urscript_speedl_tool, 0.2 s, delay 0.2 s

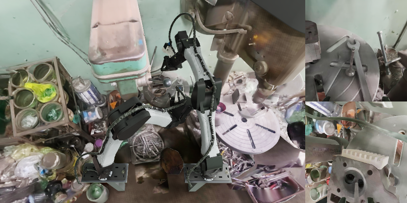R 44 693 686, -56 80 21, 80 45 40, 22. L 130 768 557, 15 34 93, 99 -12 -12, 49. Camera 817, -2 83 56, 100 3 0

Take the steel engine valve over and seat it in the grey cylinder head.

speedl(in_tool([0.000, 0.000, 0.000, 0.00, 0.00, 0.00]), a=5) # right
rq_move(255) # right
speedl(in_tool([0.005, 0.007, 0.003, 0.03, 0.00, 0.06]), a=5) # left
rq_move(119) # left
